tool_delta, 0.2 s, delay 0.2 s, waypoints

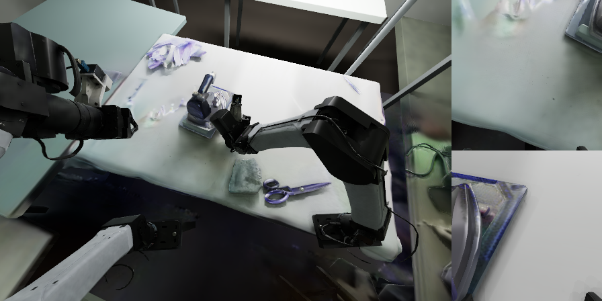R 43 547 391, 4 49 87, 100 5 -8, 77. L -261 347 209, -2 91 41, 100 0 5, 70. Camera 562, 2 92 39, 100 -2 0

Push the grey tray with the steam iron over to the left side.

R498495498501500499503 L501501500500500502499
